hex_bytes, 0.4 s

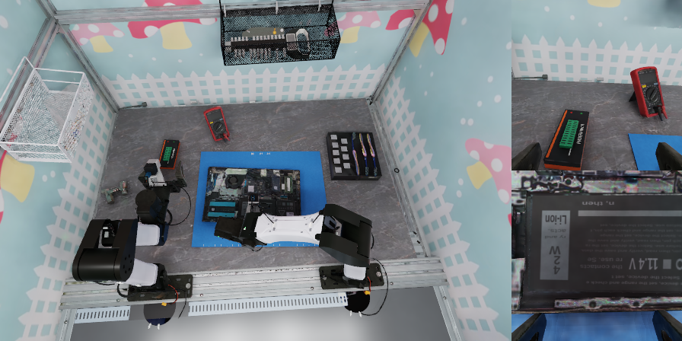R -7 920 273, 3 90 44, 100 -2 -4, 90. L -299 810 448, 1 5 100, 100 -8 -1, 94. Camera 948, 0 88 47, 100 0 0

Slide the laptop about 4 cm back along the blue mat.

79E80D7CF80379D7E409687C7F28567F2759812000
